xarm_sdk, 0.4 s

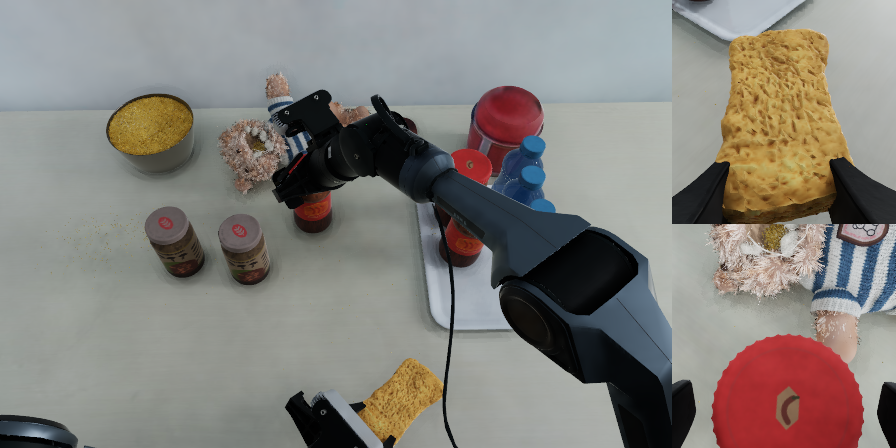R 480 59 125, 48 35 -81, 60 -80 0, 93. L 135 -26 75, 57 -64 -52, -75 -66 -1, 44. Camera 12 24 702, 55 0 -84, -1 -100 0
right.set_servo_cartesian([479.8, 58.6, 125.2, 179.9, -36.2, 36.6])
right.set_gripper_position(793)
left.set_servo_cartesian([134.6, -26.0, 75.3, -179.1, -58.9, -49.2])
left.set_gripper_position(378)

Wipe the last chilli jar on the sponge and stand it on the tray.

right.set_servo_cartesian([480.8, 59.5, 127.4, 179.9, -36.7, 36.5])
right.set_gripper_position(452)
left.set_servo_cartesian([134.7, -26.0, 75.3, -179.2, -58.9, -49.0])
left.set_gripper_position(0)
